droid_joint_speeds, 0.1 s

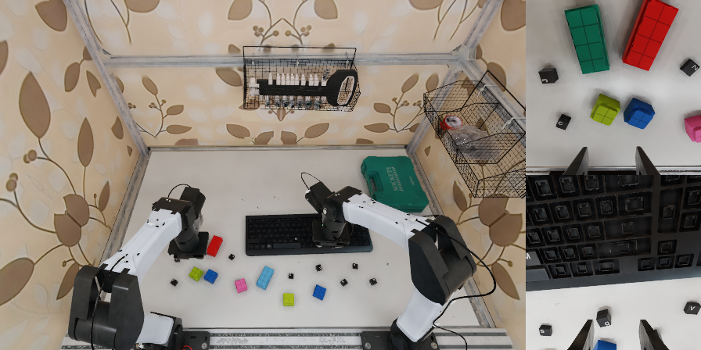R joints 33 102 71 -59 1 37, 270 -135 72, 2 0 -100, -7 -100 0, 35. L joints -11 81 57 -67 0 -11, 218 262 103, -2 0 -100, -1 -100 0, 36. Camera -123 52 905, 63 1 -78, 0 -100 -1

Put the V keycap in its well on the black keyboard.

[-0.19, -0.27, -0.31, 0.08, 0.01, -0.13, 0.62, 0.00, 0.00, 0.00, 0.00, 0.00, 0.00, 0.62]
